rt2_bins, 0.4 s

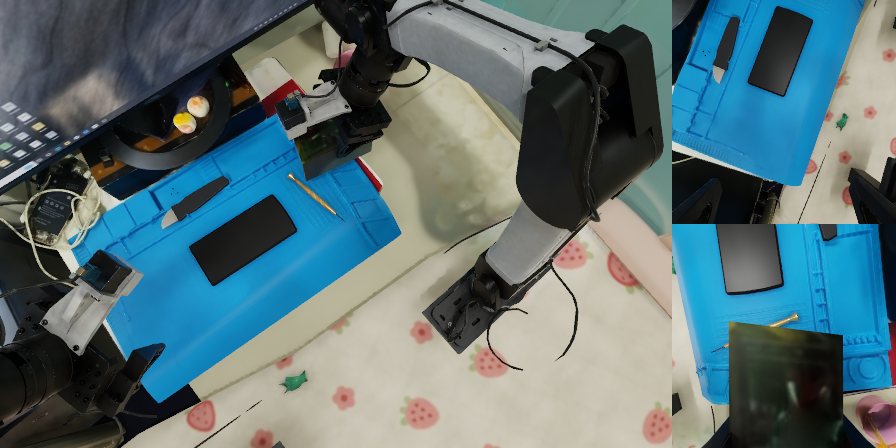R 327 -202 263, 4 41 -91, 97 -23 -6, 56. L 266 166 351, 11 -41 -91, -97 -26 0, 94. Camera 97 -11 868, 20 -17 -97, -65 -76 0

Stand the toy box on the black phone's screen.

0 127 165 131 128 129 136 162 128 128 128 128 128 128 0
